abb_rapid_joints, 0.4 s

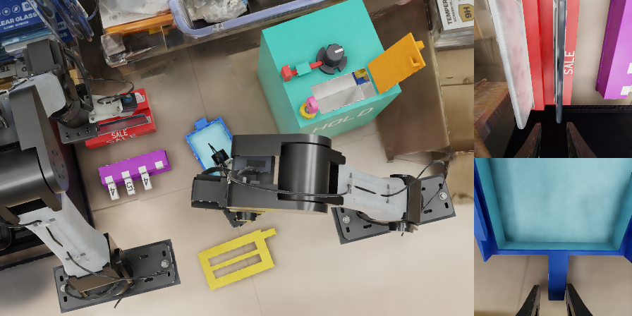R joints 72 132 42 -1 0 53, 81 -6 15, 0 0 -100, 31 -95 0, 28. L joints 3 115 52 -25 0 92, 304 267 111, 3 0 -100, -100 -2 -3, 27. Camera -8 36 1157, 16 -4 -99, -23 -97 0
T_ROB_R: MoveAbsJ [71.7,131.6,42.4,-0.9,-0.1,53.4], vmax, fine, tool0;
T_ROB_R: g_MoveTo 27.6;
T_ROB_L: MoveAbsJ [3.1,115.1,52.1,-25.1,0.2,92.2], vmax, fine, tool0;
T_ROB_L: g_MoveTo 27.4;

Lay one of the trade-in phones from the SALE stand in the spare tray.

T_ROB_R: g_MoveTo 27.8;
T_ROB_L: MoveAbsJ [2.6,120.1,52.2,-22.1,-0.6,91.7], vmax, fine, tool0;
T_ROB_L: g_MoveTo 26.3;
